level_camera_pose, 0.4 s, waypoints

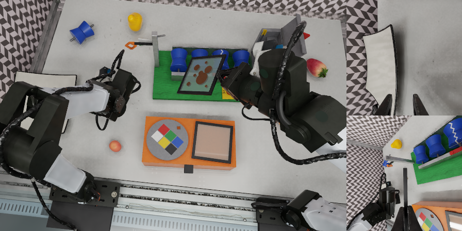R 122 530 291, -49 58 65, 63 75 -19, 5. L -280 755 316, -71 61 35, 65 76 -2, 26. Camera 799, 1 94 33, 100 -1 0
R531632323451558565563575481005 L430689329429561535565576498026

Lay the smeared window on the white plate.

R531633323450558565563575481000 L427688326424556532558581496026
